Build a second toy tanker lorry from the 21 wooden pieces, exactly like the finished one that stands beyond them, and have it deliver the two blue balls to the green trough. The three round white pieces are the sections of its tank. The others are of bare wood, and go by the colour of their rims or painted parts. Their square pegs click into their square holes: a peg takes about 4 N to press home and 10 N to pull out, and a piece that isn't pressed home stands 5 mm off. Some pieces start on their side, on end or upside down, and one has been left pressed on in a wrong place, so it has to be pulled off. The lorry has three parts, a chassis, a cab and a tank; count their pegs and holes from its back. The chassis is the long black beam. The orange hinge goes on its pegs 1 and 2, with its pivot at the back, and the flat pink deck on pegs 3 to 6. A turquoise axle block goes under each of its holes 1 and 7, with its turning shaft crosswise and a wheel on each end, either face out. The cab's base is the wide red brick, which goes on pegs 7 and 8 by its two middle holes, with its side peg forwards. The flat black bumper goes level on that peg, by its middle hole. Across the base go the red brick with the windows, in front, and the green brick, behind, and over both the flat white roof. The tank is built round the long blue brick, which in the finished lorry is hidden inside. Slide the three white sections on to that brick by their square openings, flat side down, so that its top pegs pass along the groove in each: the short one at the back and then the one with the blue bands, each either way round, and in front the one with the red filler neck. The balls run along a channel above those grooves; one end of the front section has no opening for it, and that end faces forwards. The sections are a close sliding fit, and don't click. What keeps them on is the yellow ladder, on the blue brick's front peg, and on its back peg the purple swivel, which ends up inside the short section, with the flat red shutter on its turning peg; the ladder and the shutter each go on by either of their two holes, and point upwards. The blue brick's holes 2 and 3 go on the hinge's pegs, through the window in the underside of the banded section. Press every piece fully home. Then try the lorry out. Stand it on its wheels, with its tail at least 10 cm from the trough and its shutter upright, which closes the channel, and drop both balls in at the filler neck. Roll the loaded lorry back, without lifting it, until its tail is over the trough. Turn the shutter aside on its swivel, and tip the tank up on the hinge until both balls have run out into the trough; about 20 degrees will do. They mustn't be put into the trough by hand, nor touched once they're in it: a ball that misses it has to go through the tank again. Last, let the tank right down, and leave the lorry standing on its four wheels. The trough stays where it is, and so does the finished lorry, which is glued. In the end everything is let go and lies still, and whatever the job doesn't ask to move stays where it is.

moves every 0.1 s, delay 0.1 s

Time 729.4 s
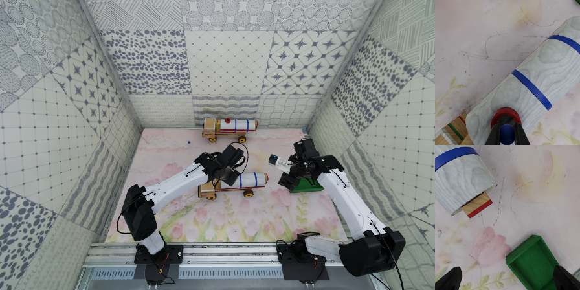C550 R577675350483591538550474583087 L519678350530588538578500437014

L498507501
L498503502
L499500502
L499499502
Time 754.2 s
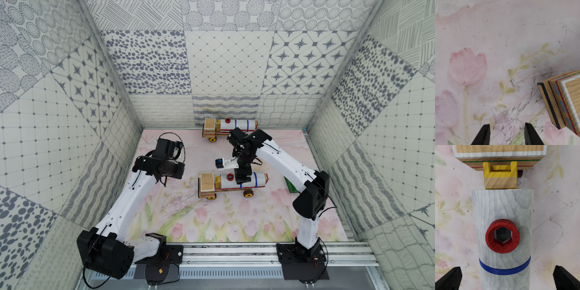C550 R525677351481598502495497600087 L460674354513588546596499473033

R497506496498498499500 L499506497
R498506497 L499504498
R499504499 L500502499
R500502499
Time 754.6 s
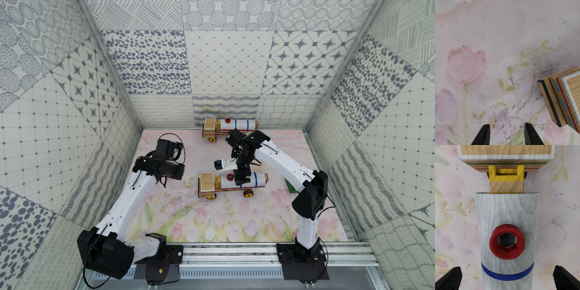C550 R524678350482598500493499600087 L460675353513589544596499473033

hold
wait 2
R499506500
R497512500
R496520501
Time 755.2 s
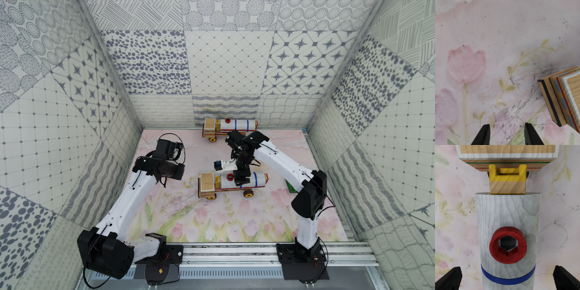C550 R524681349482598499493500600087 L460675353513589544596499473033

R494520502
R494515503
R494511504502501502500
R494508505503501503500
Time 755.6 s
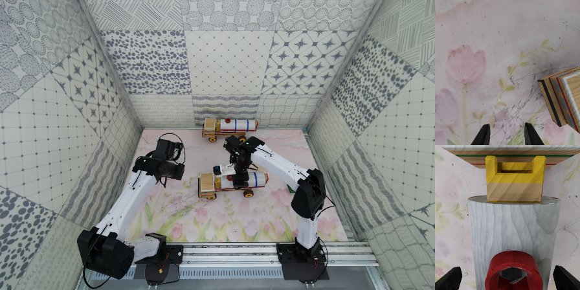C550 R523688349483599498492501600087 L460675353513589544596499473033

R495508504502501502500
R496507503
R495504503502501502500
R496505502
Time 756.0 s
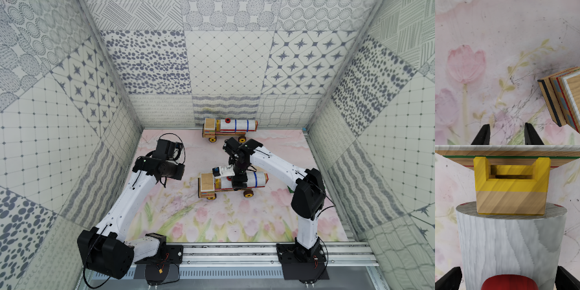C550 R522692349482598499491500600087 L460675353513589544596499473033

R497506502
R497506502
R498504502
R498502502
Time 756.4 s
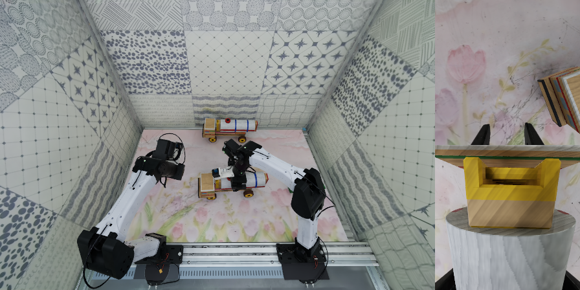C550 R522694349482598499491499600087 L460675353513589544596499473033

R498500502
R499499502
hold
hold
R500499500500502500460
